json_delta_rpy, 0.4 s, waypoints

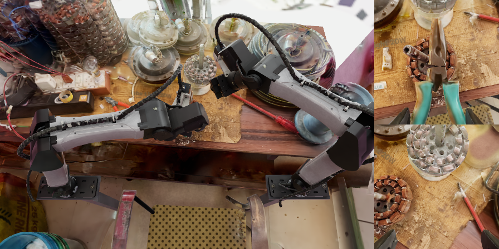R 310 -139 197, 46 24 -86, 48 -88 1, 86. L 191 -2 180, 56 -18 -81, -29 -96 1, 57. Camera -149 -19 909, 40 0 -92, 0 -100 -1

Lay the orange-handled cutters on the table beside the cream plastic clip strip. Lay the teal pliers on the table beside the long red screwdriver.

{"right": {"position": {"x": -0.6, "y": -56.2, "z": -2.2}, "rotation": {"roll": -0.3, "pitch": 1.5, "yaw": -3.8}, "grip": 0.93}, "left": {"position": {"x": 2.9, "y": -52.2, "z": -15.1}, "rotation": {"roll": 1.1, "pitch": -1.0, "yaw": -2.1}, "grip": 0.18}}
